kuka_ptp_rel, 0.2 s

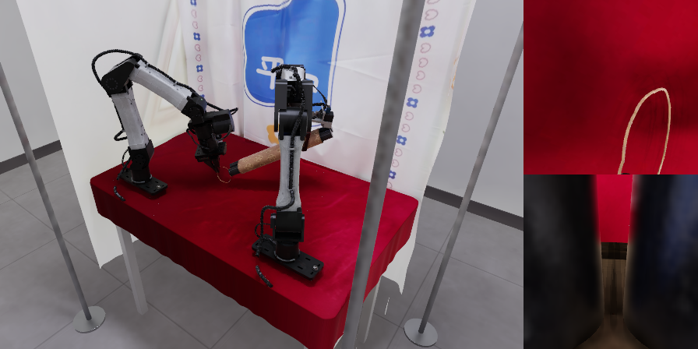R joints 34 107 101 -79 17 90, 331 -145 185, 23 -20 -95, -83 -56 -8, 64. L joints -54 82 47 -43 -5 -86, 171 104 66, 20 -11 -97, 52 -83 20, 2. Camera -669 -731 788, 67 51 -54, 61 -80 0

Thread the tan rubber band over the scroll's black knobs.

R: PTP_REL {A1 -0.12, A2 0.00, A3 0.00, A4 0.04, A5 -0.01, A6 -0.13}
R: GRIP(23.0)
L: PTP_REL {A1 -0.19, A2 1.80, A3 3.37, A4 -1.20, A5 -0.28, A6 -0.24}
L: GRIP(0.0)
